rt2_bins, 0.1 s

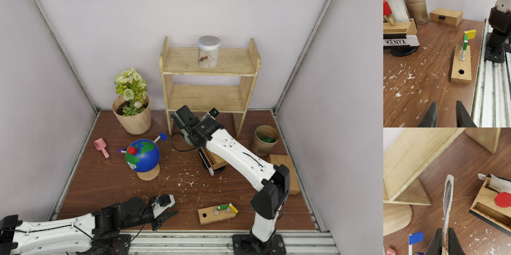R 376 -62 260, 71 -8 -70, -53 -72 -45, 6. L 101 26 120, 31 -85 -43, -94 -34 -1, 25. Camera -125 -42 883, 64 0 -77, 0 -100 0

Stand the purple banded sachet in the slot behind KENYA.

0 126 126 128 124 135 140 246 128 128 128 128 128 128 185
